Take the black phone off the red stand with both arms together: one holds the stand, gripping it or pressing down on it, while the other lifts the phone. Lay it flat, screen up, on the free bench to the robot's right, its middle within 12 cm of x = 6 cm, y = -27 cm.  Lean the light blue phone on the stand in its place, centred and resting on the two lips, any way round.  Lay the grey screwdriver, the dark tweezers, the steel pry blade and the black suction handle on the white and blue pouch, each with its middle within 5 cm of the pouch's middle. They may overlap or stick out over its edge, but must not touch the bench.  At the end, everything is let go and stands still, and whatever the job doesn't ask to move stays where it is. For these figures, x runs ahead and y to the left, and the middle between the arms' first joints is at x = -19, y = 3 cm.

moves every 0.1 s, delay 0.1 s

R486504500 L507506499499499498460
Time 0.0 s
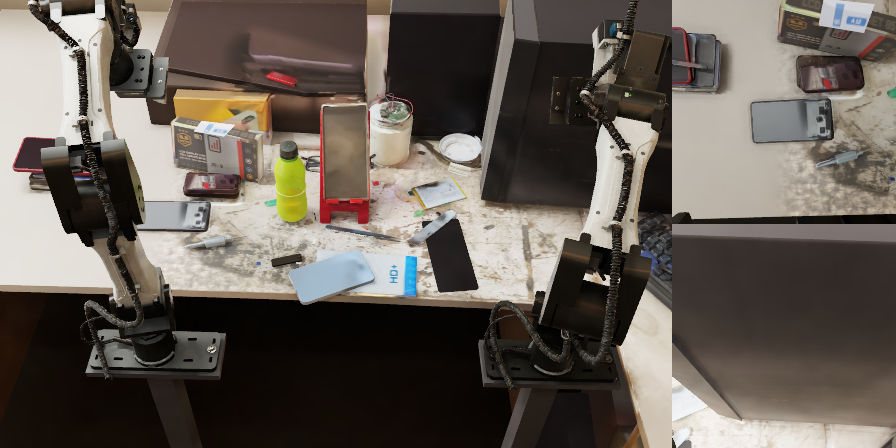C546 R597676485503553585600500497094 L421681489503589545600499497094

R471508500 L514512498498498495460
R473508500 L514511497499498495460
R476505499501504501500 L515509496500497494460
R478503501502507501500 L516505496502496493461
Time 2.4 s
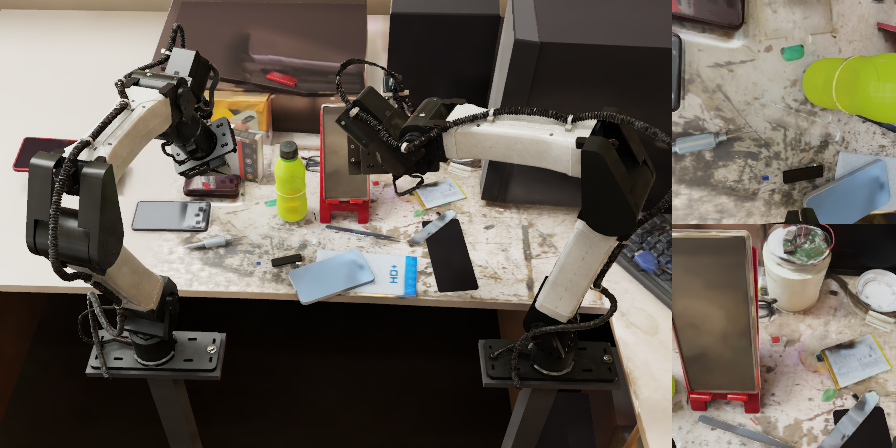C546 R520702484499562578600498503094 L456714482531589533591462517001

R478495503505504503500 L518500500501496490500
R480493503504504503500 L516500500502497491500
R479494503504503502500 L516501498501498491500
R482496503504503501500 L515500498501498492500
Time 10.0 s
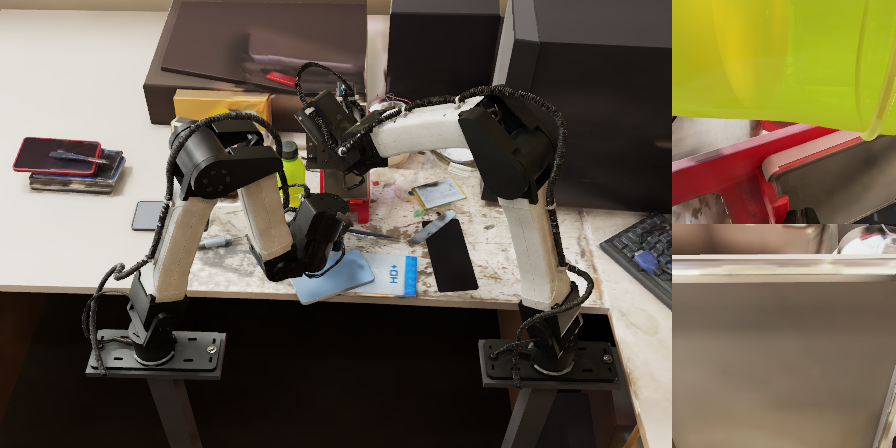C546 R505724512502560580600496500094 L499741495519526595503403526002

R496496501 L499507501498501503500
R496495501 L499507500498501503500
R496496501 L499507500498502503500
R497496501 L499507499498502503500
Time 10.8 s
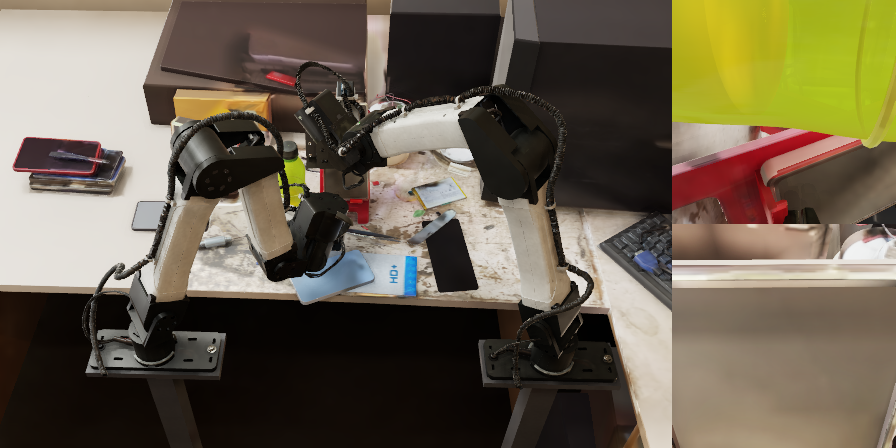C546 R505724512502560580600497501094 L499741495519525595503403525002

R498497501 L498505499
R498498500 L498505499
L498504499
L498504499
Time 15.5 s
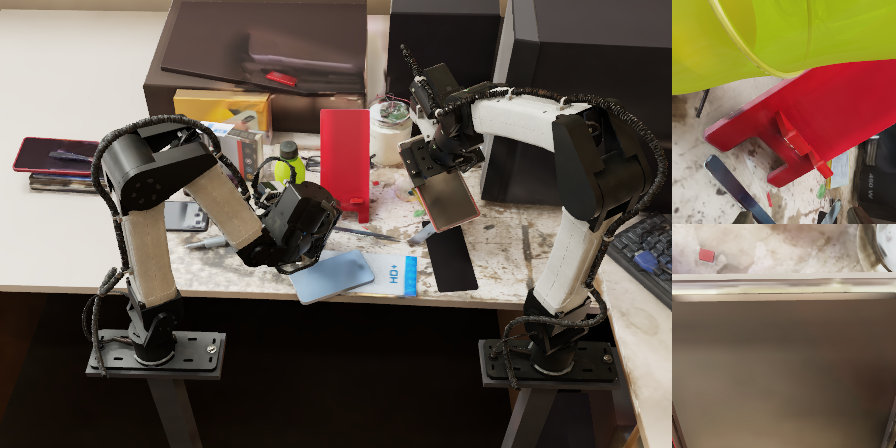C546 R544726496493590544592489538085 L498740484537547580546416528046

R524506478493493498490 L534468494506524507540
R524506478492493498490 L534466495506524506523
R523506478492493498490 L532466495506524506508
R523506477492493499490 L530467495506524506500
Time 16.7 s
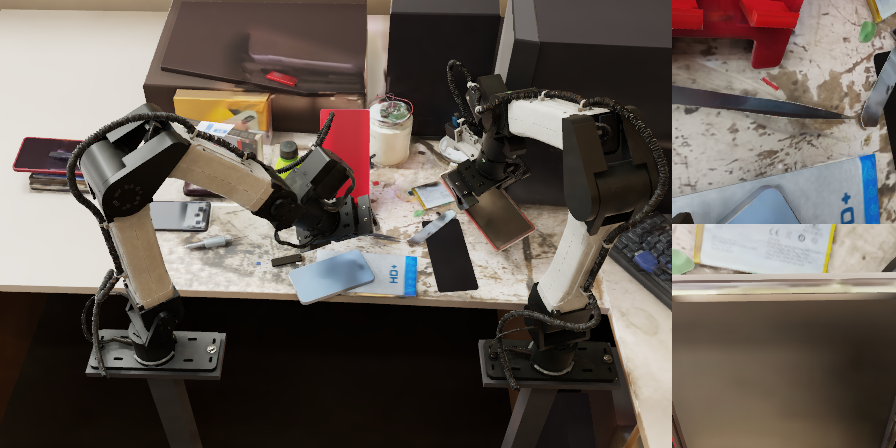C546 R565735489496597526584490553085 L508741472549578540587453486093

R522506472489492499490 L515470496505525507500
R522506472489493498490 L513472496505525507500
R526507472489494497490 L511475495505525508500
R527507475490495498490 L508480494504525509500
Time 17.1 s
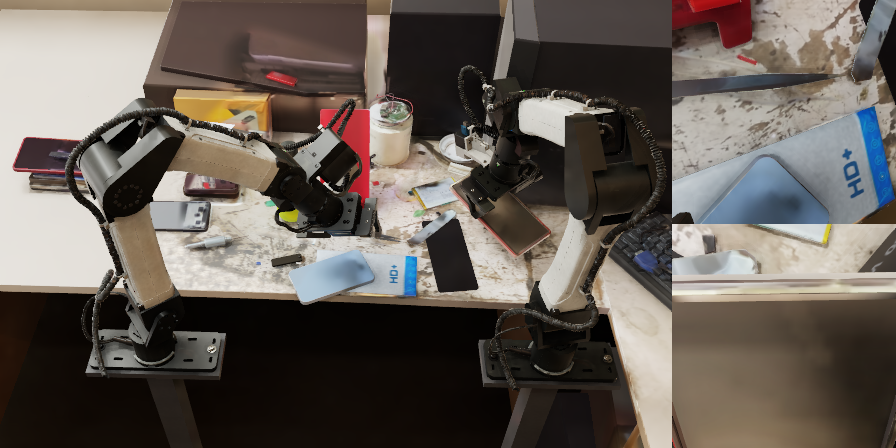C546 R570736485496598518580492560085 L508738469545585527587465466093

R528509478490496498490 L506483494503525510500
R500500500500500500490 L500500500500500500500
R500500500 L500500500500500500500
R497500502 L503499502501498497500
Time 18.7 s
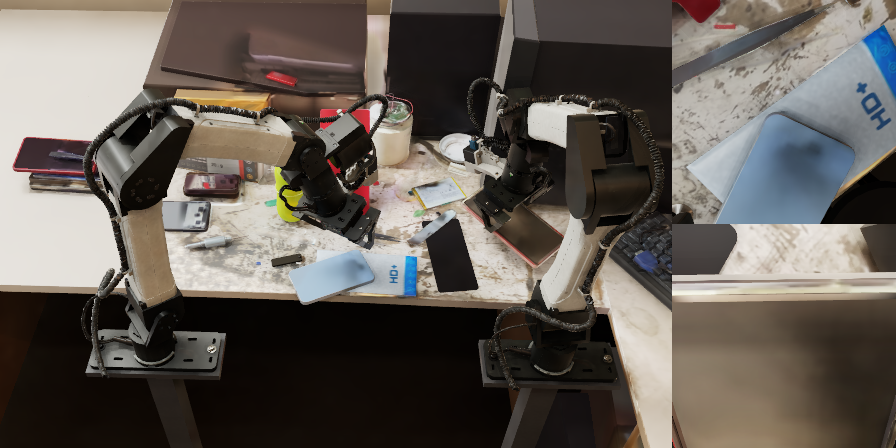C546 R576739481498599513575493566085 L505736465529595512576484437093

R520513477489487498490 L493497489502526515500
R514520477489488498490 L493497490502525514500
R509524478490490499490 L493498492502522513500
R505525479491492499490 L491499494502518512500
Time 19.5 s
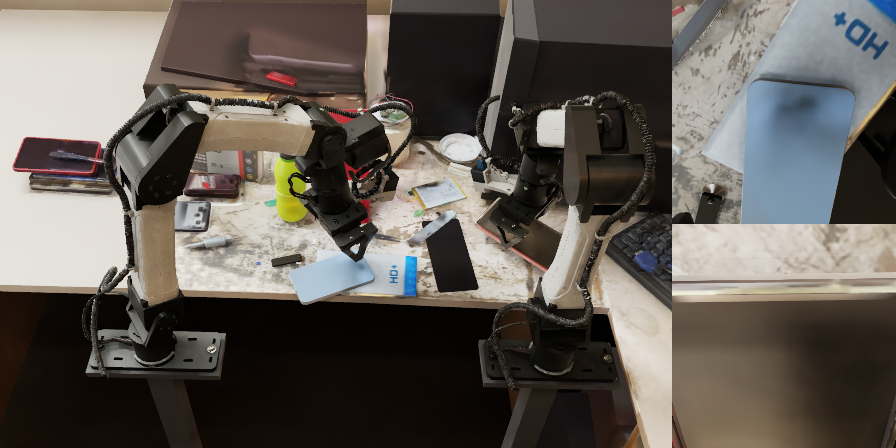C546 R583747480499600507566495575085 L503734461514599504551496414093

R504514483493497500490 L497499499503509506500
R504514482493497500490 L497499499502509506500
R503513482493497500490 L497499498502508506500
R503512482494497500490 L498499499502508506500
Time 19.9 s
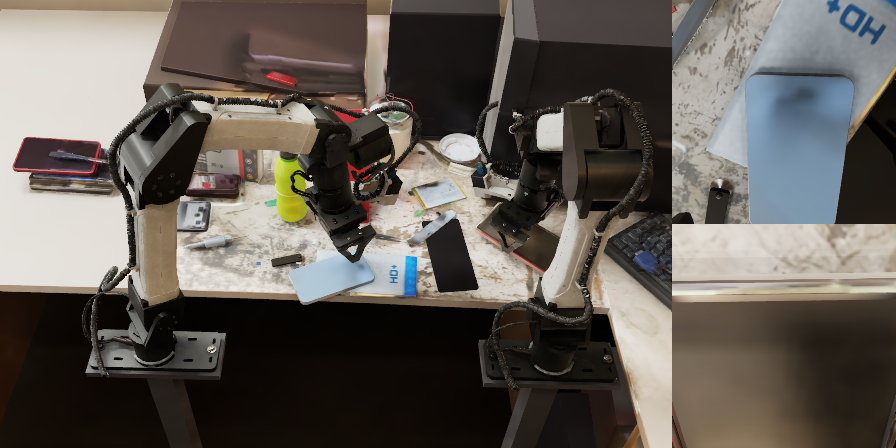C546 R583751480499600506566495575085 L503733461511599504545499411093

R503509482494497500490 L498500499502506505500
R502506483494498500490 L498500499502504504500
R502505482493498500490 L498500500502503503500
R502505481493498500490 L499500500502502502500
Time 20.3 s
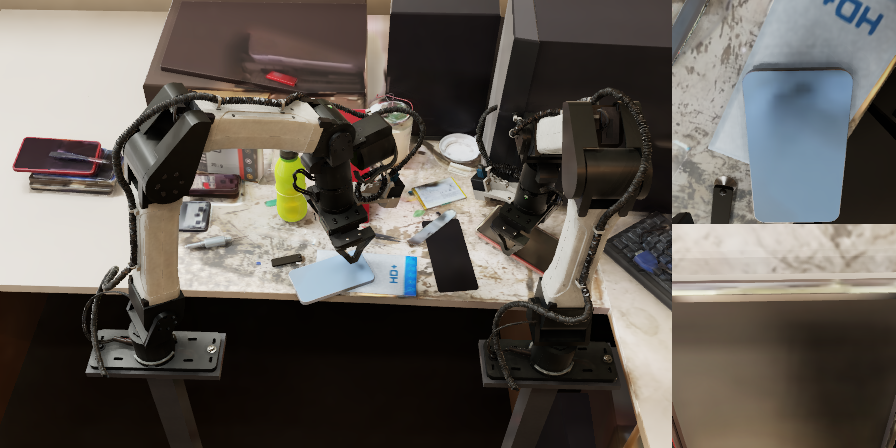C546 R583752480500600507565495576085 L502733461508600503541500409093

R502505481493498500490 L499500500502502502500
R502505481493498500490 L500500500502502502500
R502505482494498500490
R501504484494499500490
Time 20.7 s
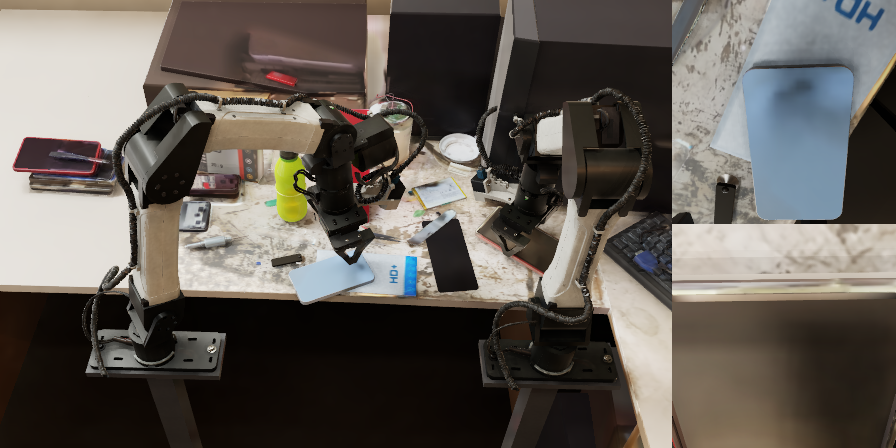C546 R584753479500600506564496577085 L502733460507600505539502408093

R500502488495500500490
R500500491496500500490
R500499494
R500499497
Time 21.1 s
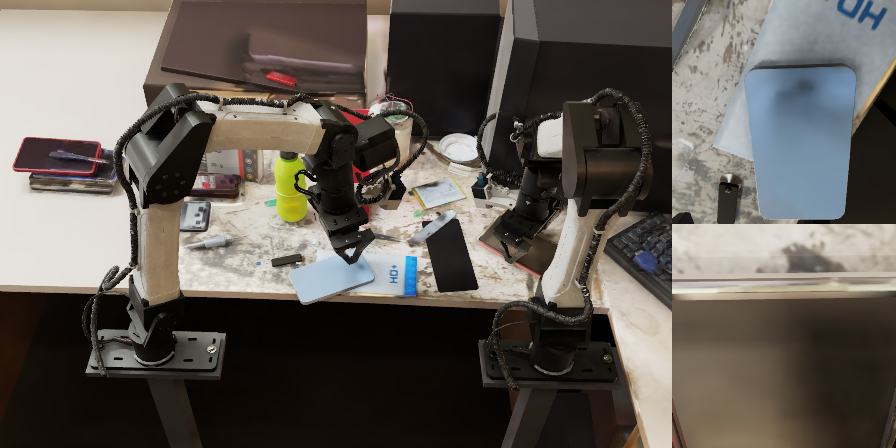C546 R584754476500600502563498577085 L502733461506600505539503408093

hold
hold
R500498502
R500498502
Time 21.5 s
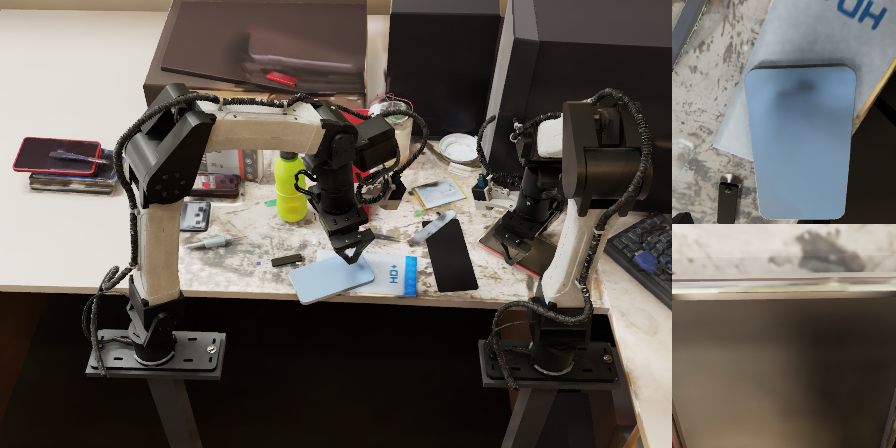C546 R584754475500600501563500577085 L502733461506600505539503408093

R500498502
R500498503
R500498503
R500499503
R500499503
R500499503
R500499503
R500499503
R500499503
R500499503501500500514 L497507498499500501500
R500499503501500500510 L494513497498500502500
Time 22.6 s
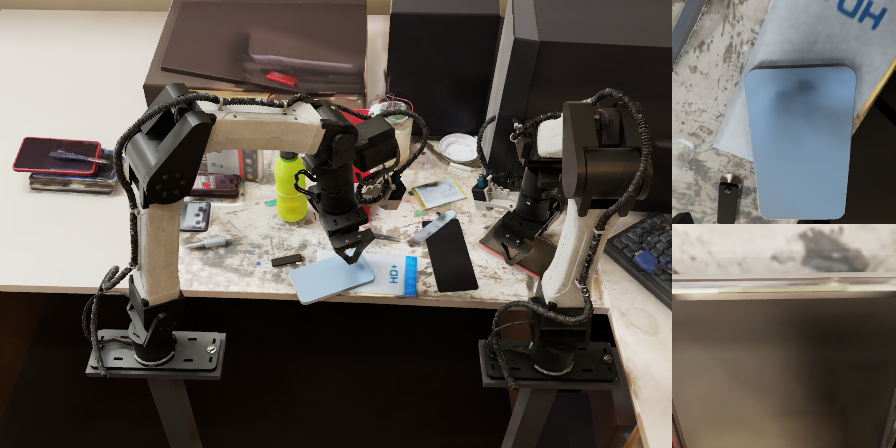C546 R584754475500600500563500577085 L502733461506600505539503408093

R499499502501500500508 L492521495497500503500
R500500500 L490528494496500504500
R500493499 L491533494496500503500
R500485499 L493534496497500502500
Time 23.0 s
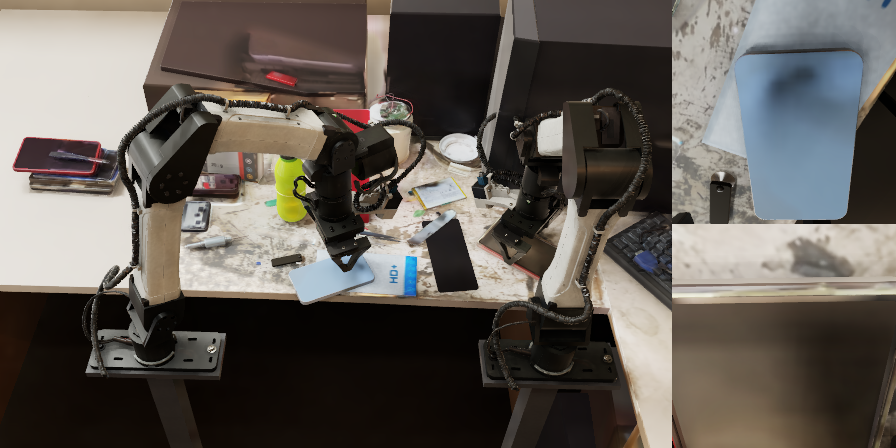C546 R584753476500600501563499577093 L500738459502600503539502408093

R500471498 L496532497
R500461497 L499528498
R500458495 L501524499
R500472491 L502517500
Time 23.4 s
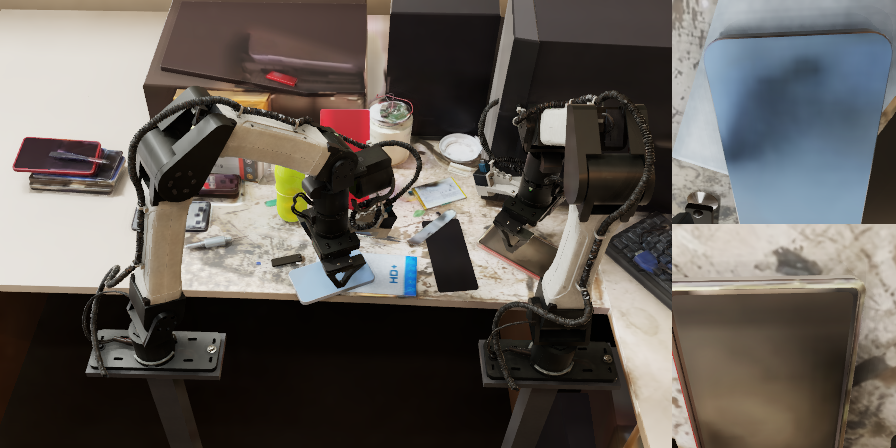C546 R584745478500600504563497577093 L498746458498600501539502408093

R500479488497500500500 L502514500
R500482487496500500500 L502513500
R500479492 L501514499
R500479495 L499514498
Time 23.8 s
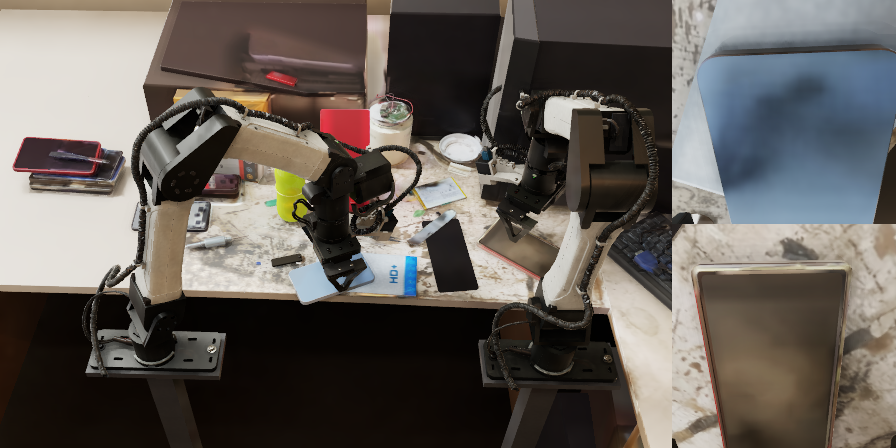C546 R584738477500600502563499577093 L498749458500600502539502408093

R500482494 L499513498
R500485493 L498511498
R500486493 L499511498
R500487495 L498511498
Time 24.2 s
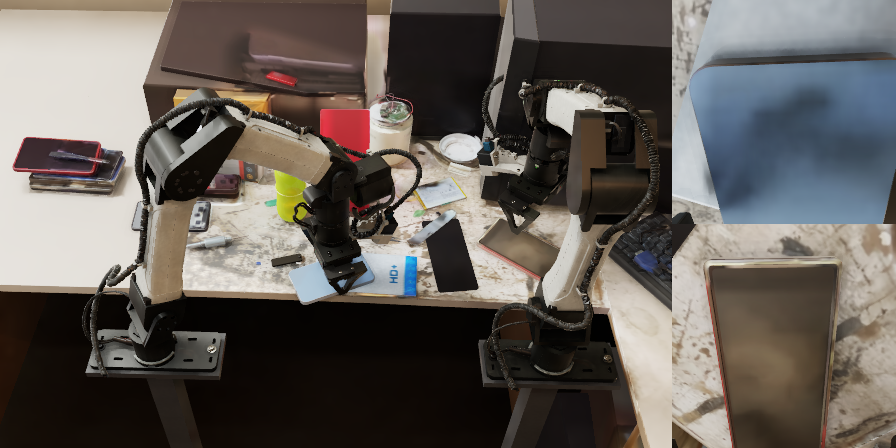C546 R584734477500600501563499577093 L499751458500600502539502408093

R500487495 L498511498
R500488496 L498510498
R500491496 L498509497
R500493496 L498508497
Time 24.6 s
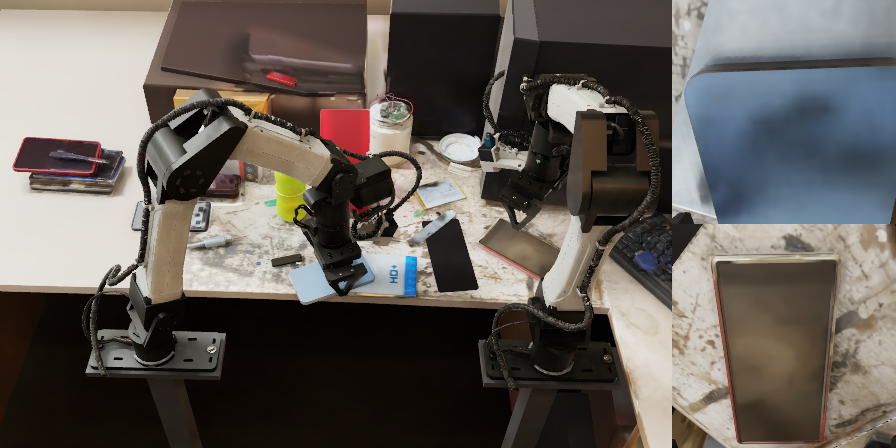C546 R584731476500600501563500577093 L499752459500600502539502408093

R500495496 L497508497
R500495497 L497508497
R500495498 L497507497
R500495498 L498505497
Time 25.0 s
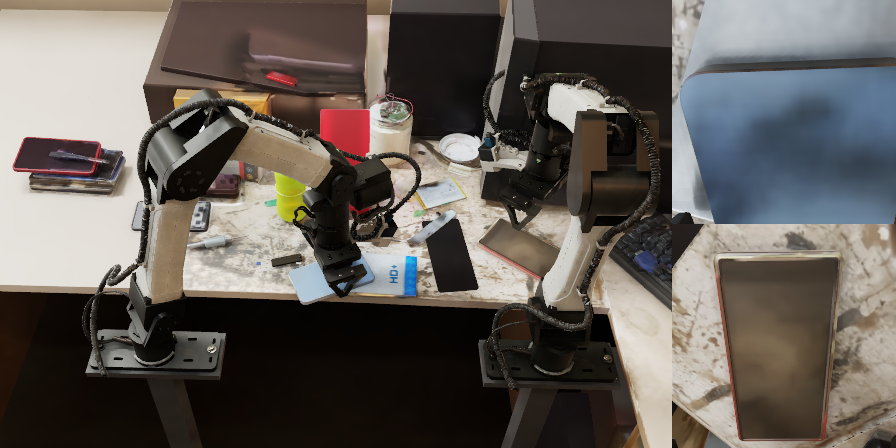C546 R584731476500600500563500577093 L498753458500600502539502408093

R500496498 L500503499
R500497499
hold
hold
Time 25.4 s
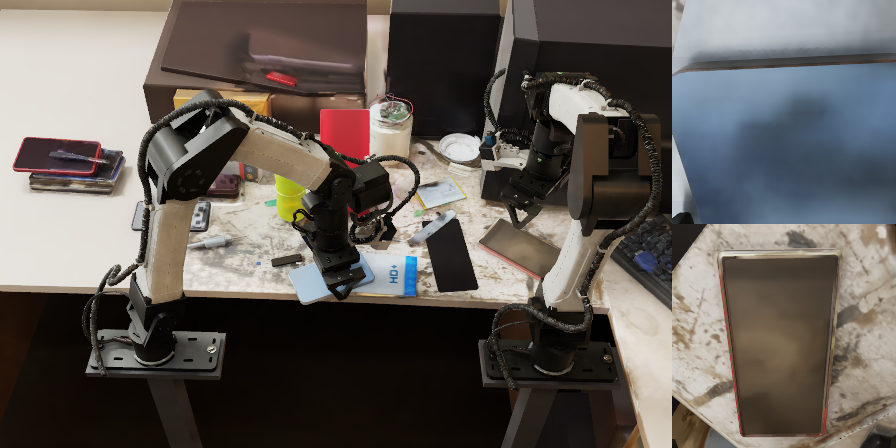C546 R584730475500600501563499577093 L498754458501600501538501408093

hold
hold
L499500500499499501470
L499500500499499501470
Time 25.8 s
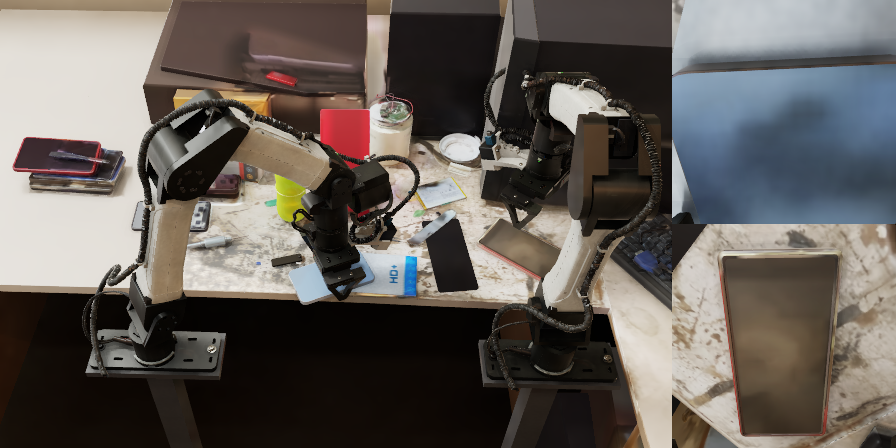C546 R584730475500600501563499577093 L498754458501600501538500408086

L499500500499499501485
L500499499499500501490
L500499499499500501490
L500499499499500501490
L500482502501498500490
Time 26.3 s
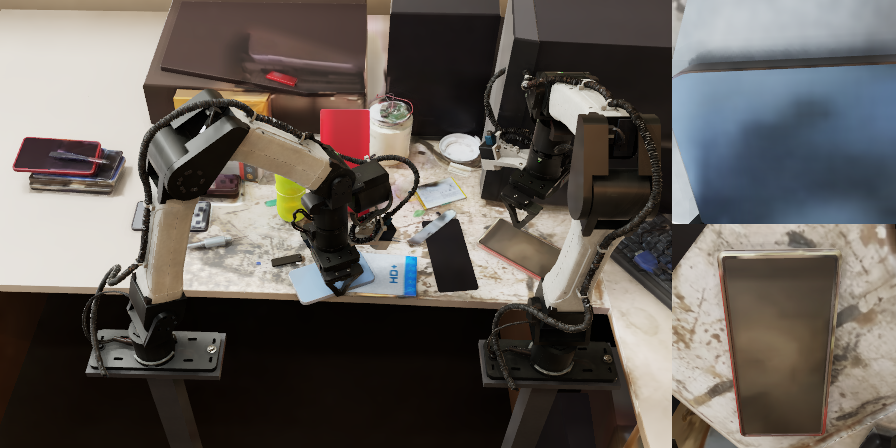C546 R584729475500600501563499577093 L498754458501600501538500408075

L500464505503496498490
L502455513507490495490
L506448523513484490490
L507450529518480487490
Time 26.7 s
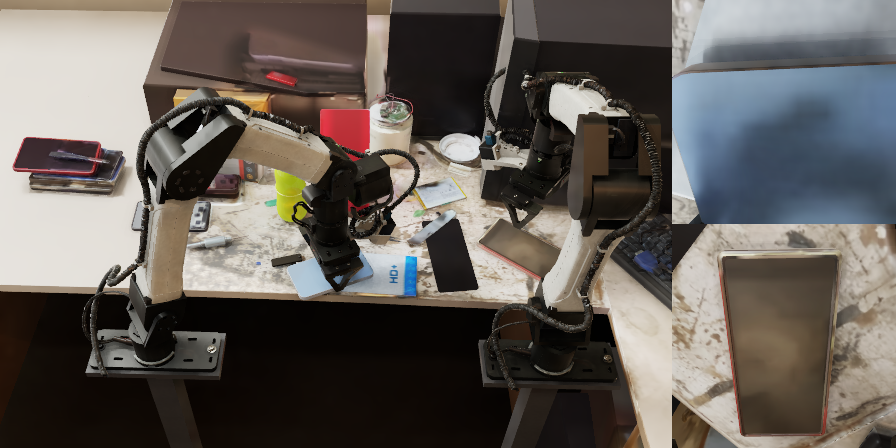C546 R584729475500600501563499577093 L498750459500600500542500409075

L507455533520478487490
L507461535521477487490
L509464539523476486490
L510464541524475484490
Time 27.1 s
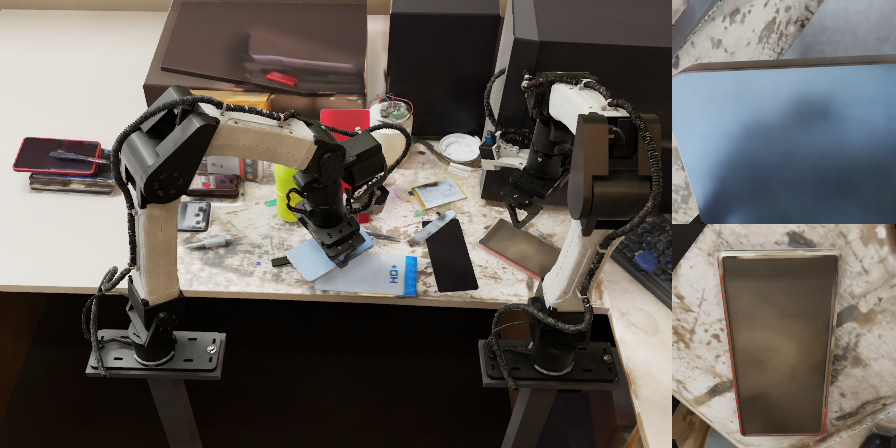C546 R584729475500600501563499577093 L498742464506599512558506419075

L511463542525475483490
L510463542526474483490
L510462542526474483490
L509461542527474482490
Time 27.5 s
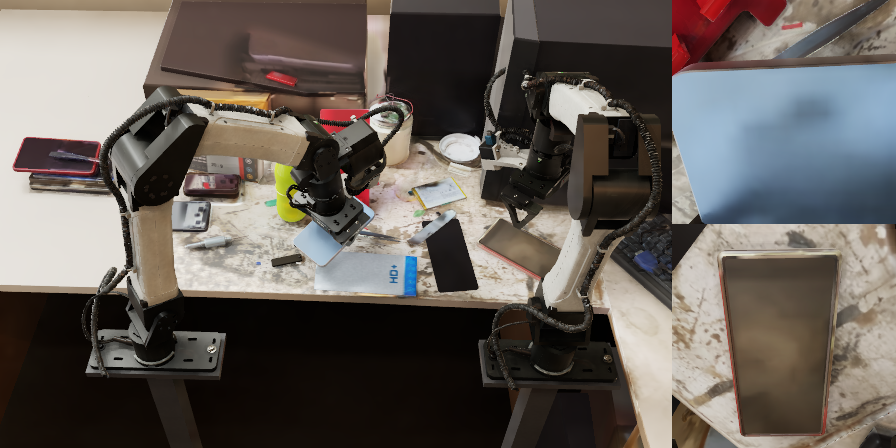C546 R584729475500600501563499577093 L500737472510595529574512434075

L509459542527474482490
L509457542528474481490
L510454543528474481490
L510453543529474480490
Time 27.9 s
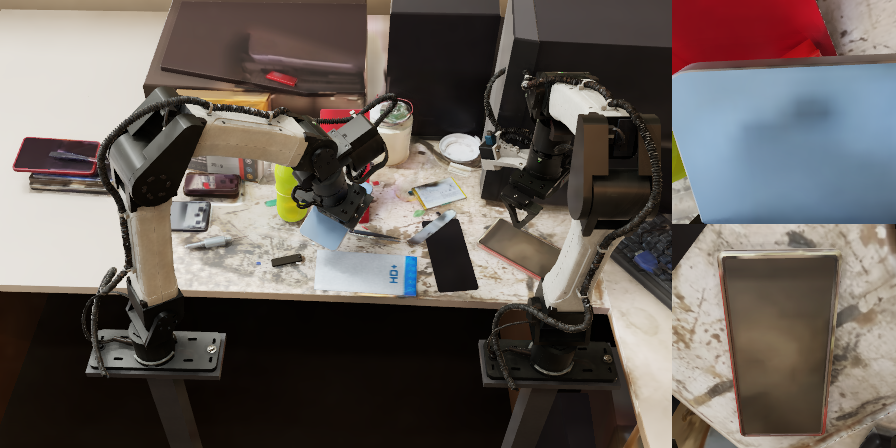C546 R584729475500600501563499577093 L501733481509589545587515453075

L510453543529474480490
L510454545529473480490
L510456545529474481490
L510461538524479484490
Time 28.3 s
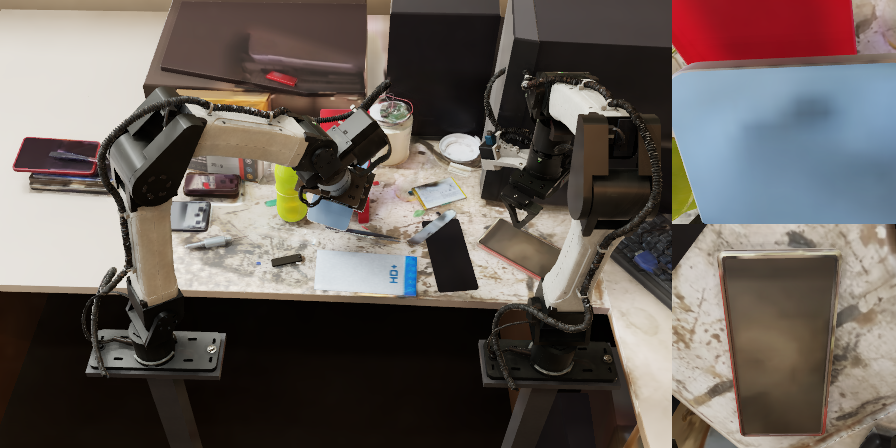C546 R584729475500600501563499577093 L501729489506579561596513474075

L510466536522483485490
L509468534520486486490
L509471534518488487490
L508472531517489488490
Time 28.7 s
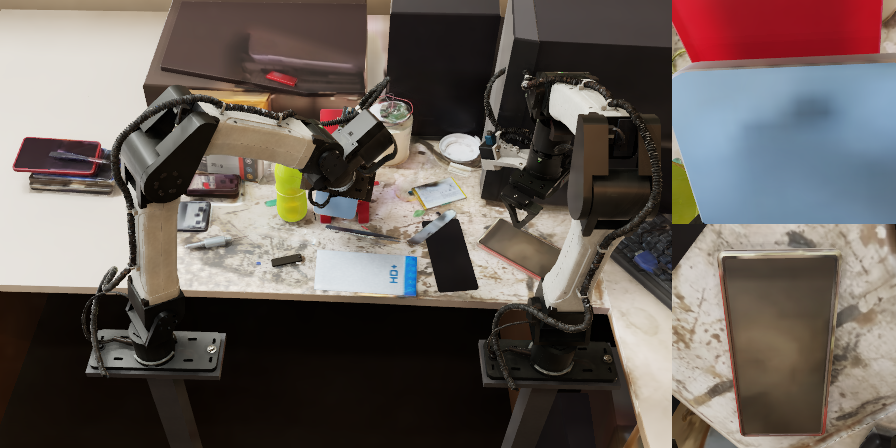C546 R584729475500600501563499577093 L502729495503573568598510485075

L508472529516490489490
L509470527516491488490
L509469527516491489490
L509469526516491489490
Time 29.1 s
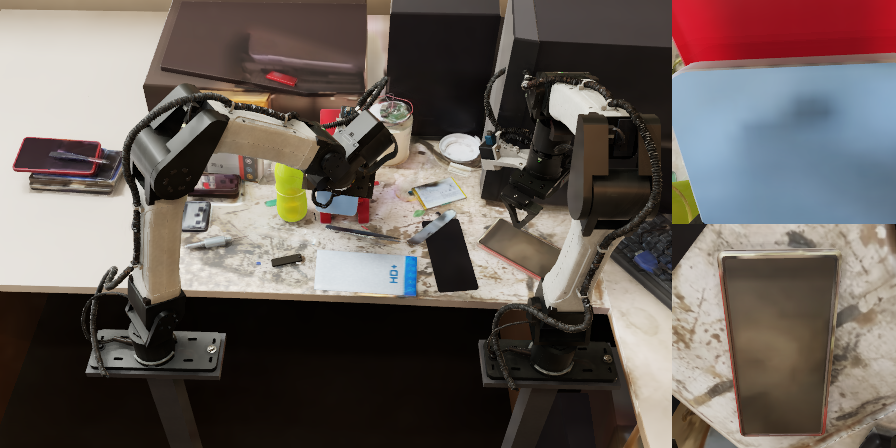C546 R584729475500600501563499577093 L502731498501571570599509490075

L508470525516492489490
L508468522516492490490
L507468520515493490490
L506468518514493491490
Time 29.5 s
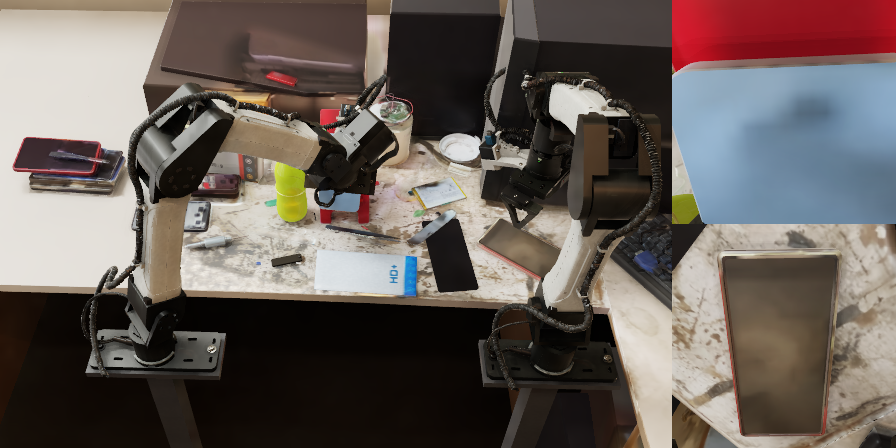C546 R584729475500600501563499577093 L503731501501569572599507492075

L506469517513493491490
L505469516513494492490
L505469516513494492490
L505471515512494492490
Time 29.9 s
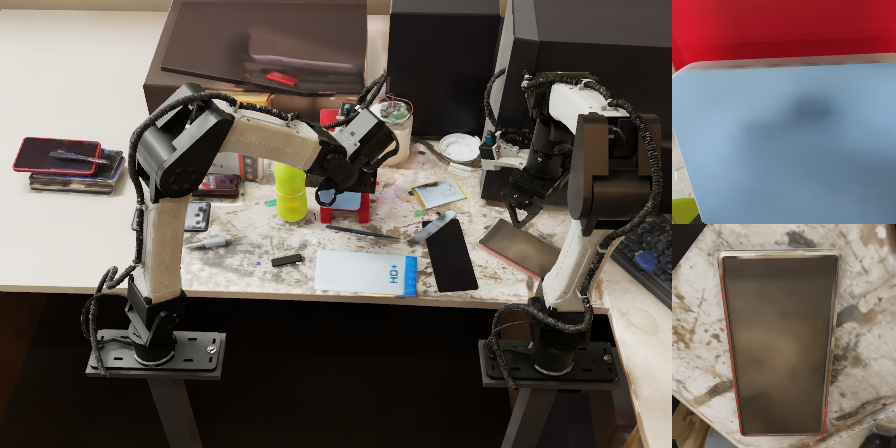C546 R584729475500600501563499577093 L503730502501568574600506493075

L504475512510495493490
L502481508507497495490
L501487504504498497490
L500491501
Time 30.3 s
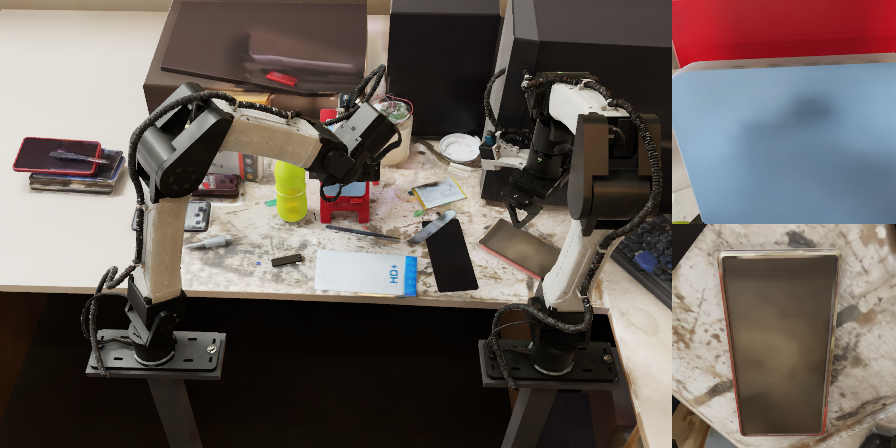C546 R584729475500600501563499577093 L504726505501561579600501498075

L500493500
L500495499
L500496499
L500498499
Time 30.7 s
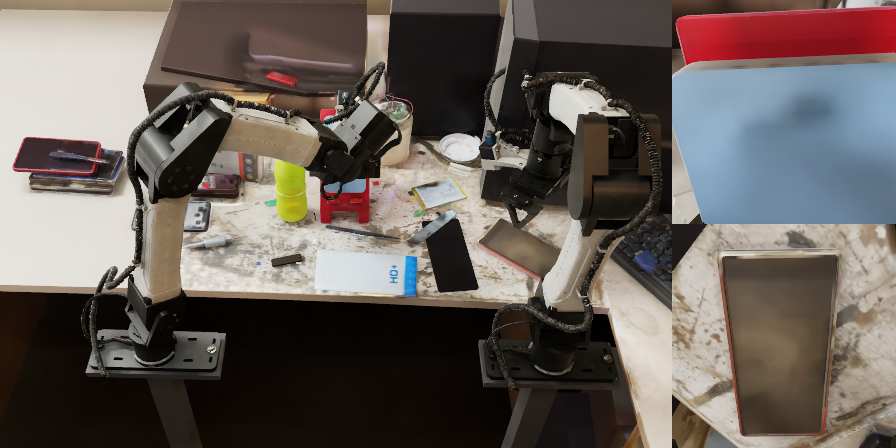C546 R584729475500600501563499577093 L504724505501560580600500499075

hold
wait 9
L500507503
L500512507
L500515509
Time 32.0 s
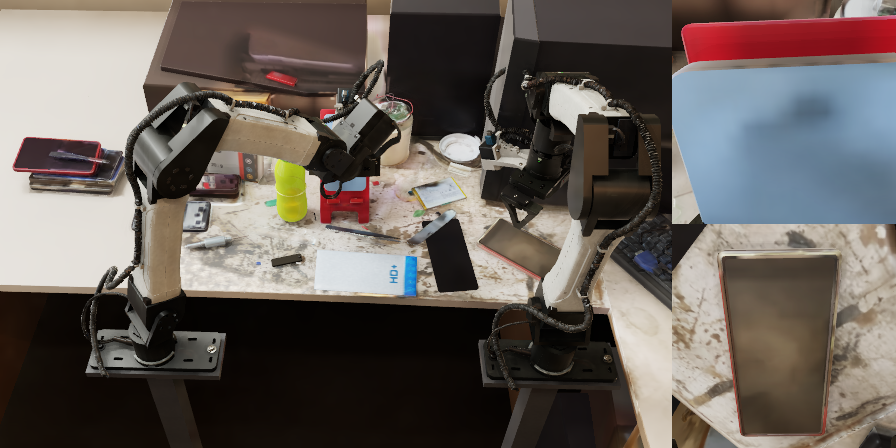C546 R584729475500600501563499577093 L504723506501560580600500499075

L501518509
L503521508
L504524506499503503490
L504528502498503504490
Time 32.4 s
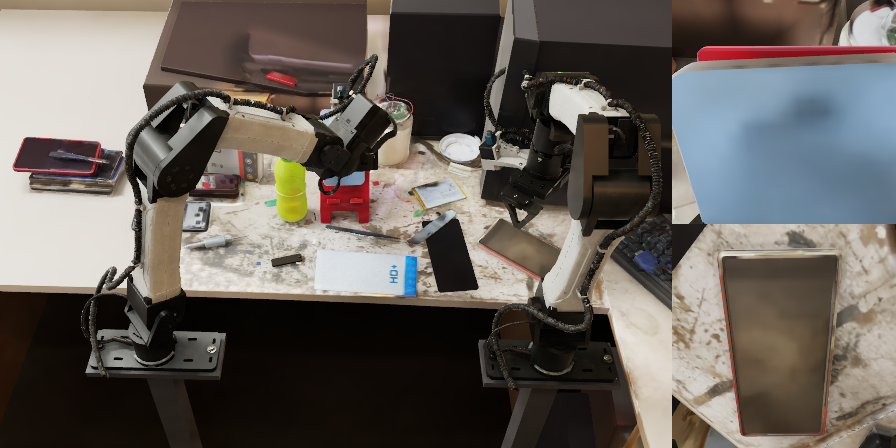C546 R584729475500600501563499577093 L503722509501558581600497501075

L503530498498503504490
L502531496497503504490
L501530495497503504490
L501529495497503505490
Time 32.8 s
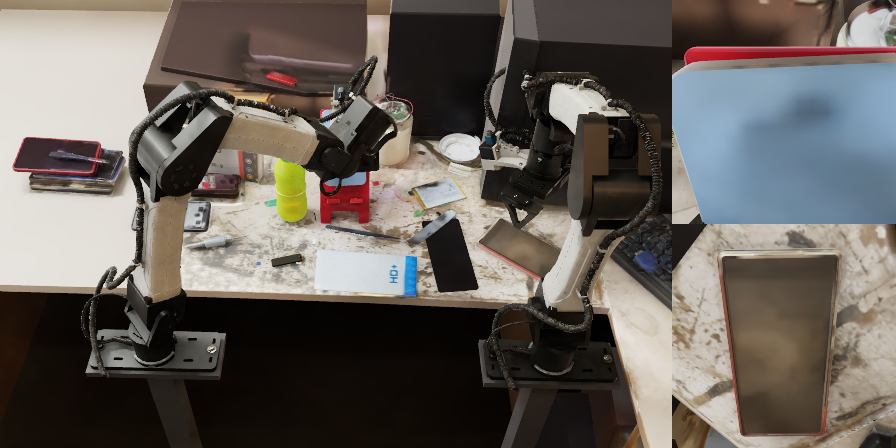C546 R584729475500600501563499577093 L504724509502558582600496500075

L501528495497503505490
L501527496497502505490
L501527495497502505490
L500527495497502505490
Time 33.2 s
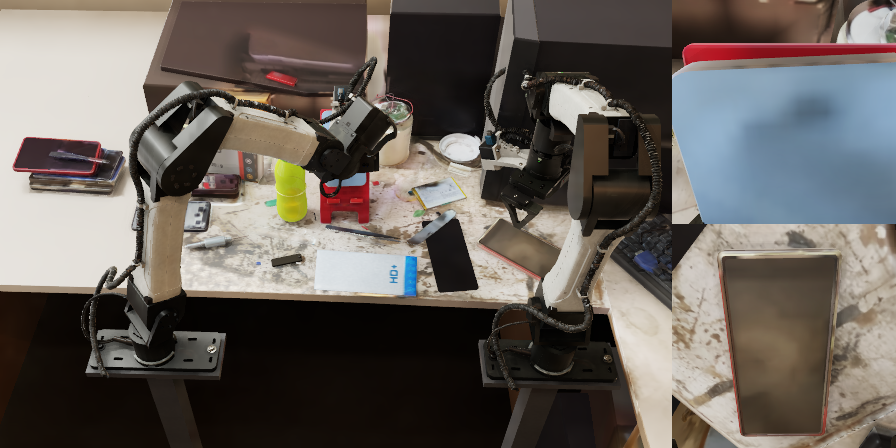C546 R584729475500600501563499577093 L504724509502558582600496500075

L499523496497502505490
L500513497498502503490
L503503499
L503500499
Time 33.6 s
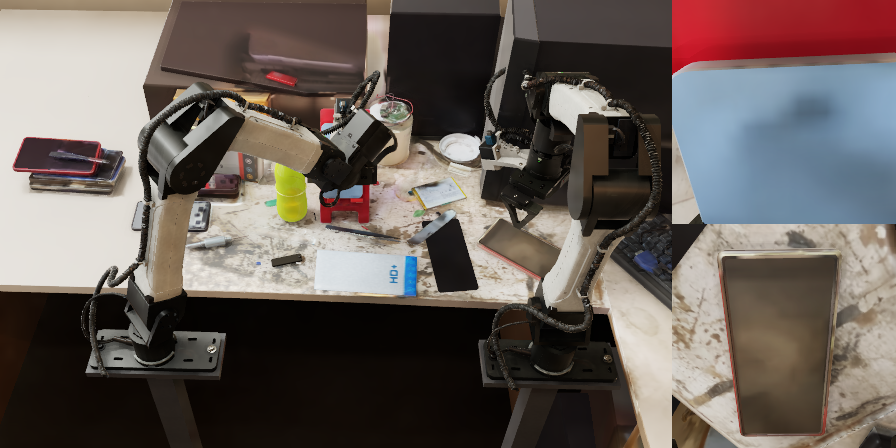C546 R584729475500600501563499577093 L503731509500560580600501499075

hold
hold
hold
hold
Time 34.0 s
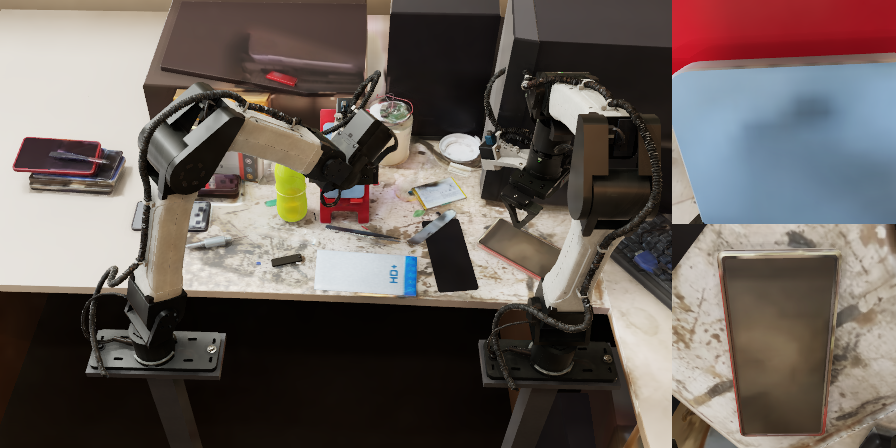C546 R584729475500600501563499577093 L504731508501560580600500499075

hold
L499500500500500500514
L499500500500500500510
L499500500500500500506
L498502499
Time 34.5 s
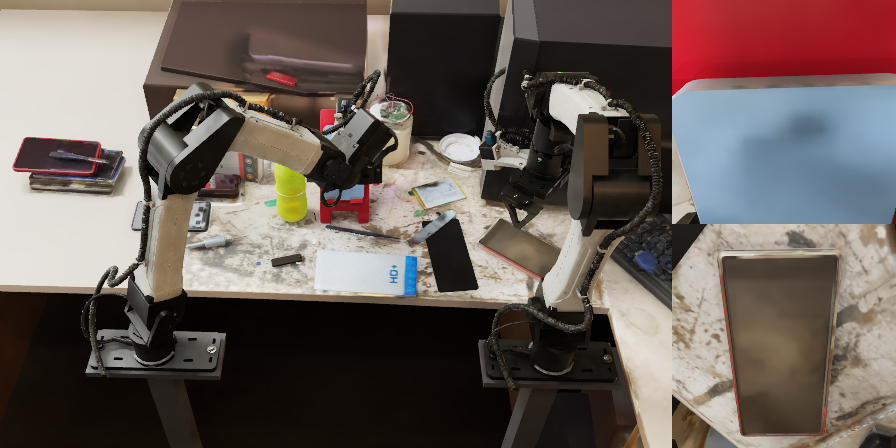C546 R584729475500600501563499577093 L504730509502559581600499498085

L497502498
L497502498
L497502499
L499492487498502503500
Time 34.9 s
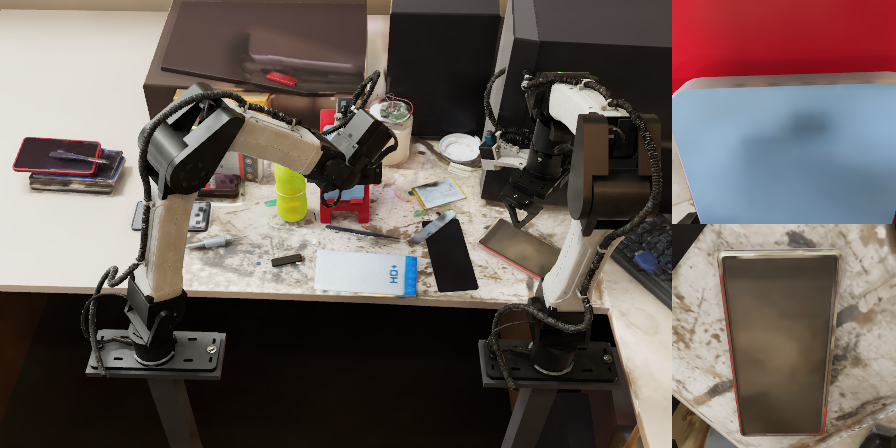C546 R584729475500600501563499577093 L504730509502559581600499498085

L500482475497505504500
L502480471495511507500
L502479473494516508500
L501489480492519511460
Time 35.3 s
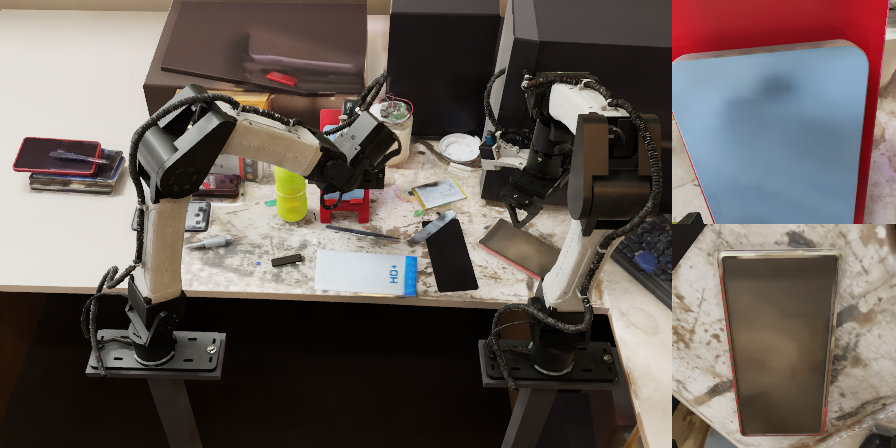C546 R584729475500600501563499577093 L506727503505561579600503491085

L503500481490522513460
L504505483489523514469
L505504484489524514489
L506501486489525513494
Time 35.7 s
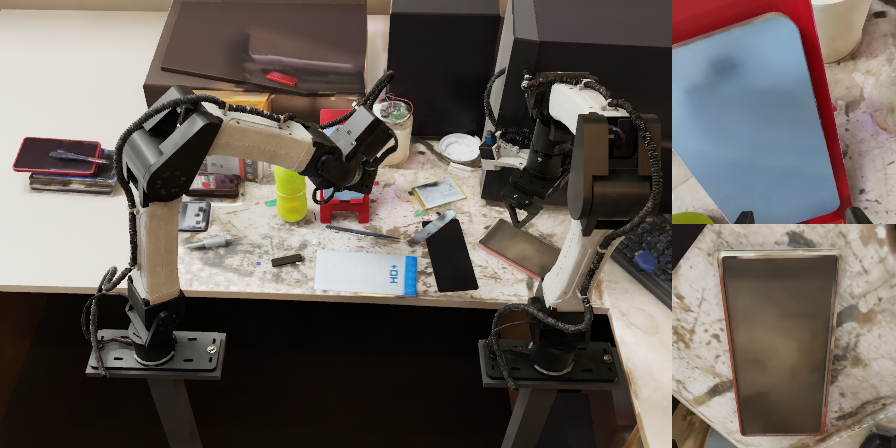C546 R584729475500600501563499577093 L507727498512568572595513471037

L508497489490525511500
L509493492491524510500
L511492493491524509500
L511494492490525509500
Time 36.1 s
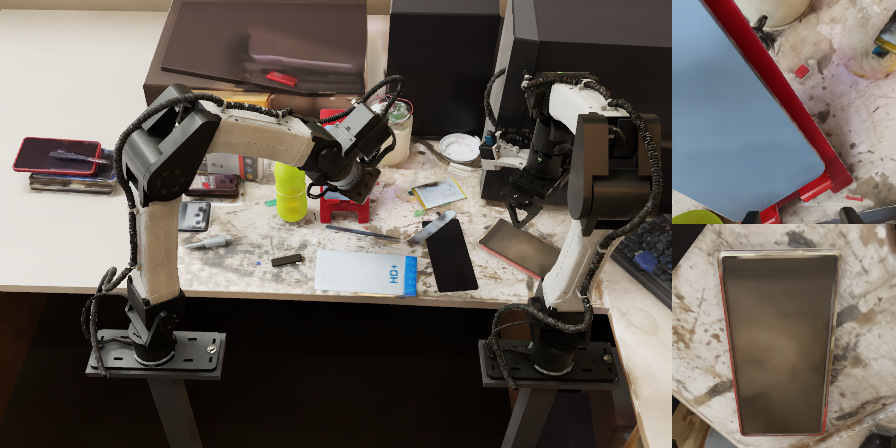C546 R584729475500600501563499577093 L509730494518577561583522449034

L510498491489525510500
L508503490489525512500
L508508489488525513500
L506511488488525514500
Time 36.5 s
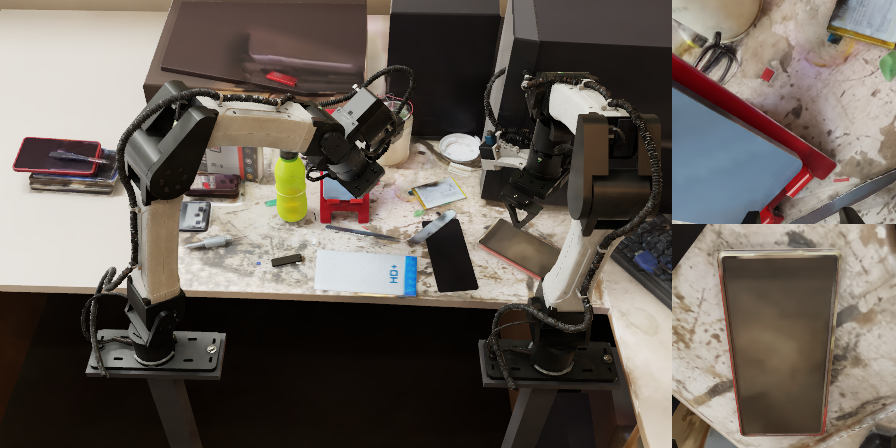C546 R584729475500600501563499577093 L512728493523583551567525430034

L506510488487524513500
L505509488487524513500
L505508488487524513500
L504509487487524513500
